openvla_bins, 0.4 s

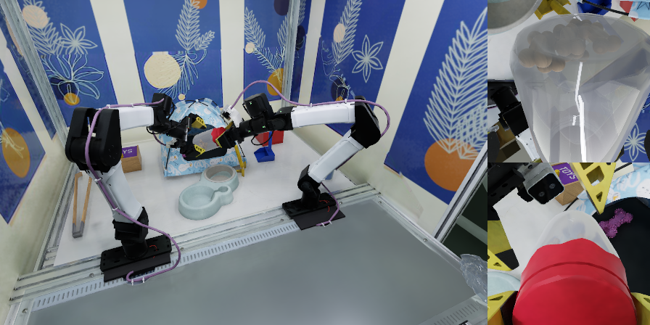R -83 -97 946, -85 17 50, 32 -59 74, 66. L -151 -88 953, 78 23 59, -1 -92 38, 92. Camera 670, 0 -84 -55

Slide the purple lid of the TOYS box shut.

128 128 128 129 128 128 131 134 133 131 125 129 131 255
